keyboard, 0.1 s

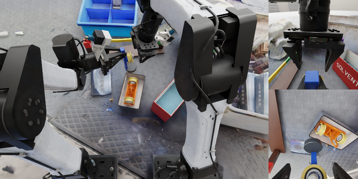R 19 464 350, -22 97 -5, 31 3 -95, 67. L -43 425 323, 91 11 40, 40 2 -91, 16. Camera 659, 0 92 39, 100 0 0

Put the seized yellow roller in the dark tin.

R> a6 s2 q1 x1 L> d1 r1 x16
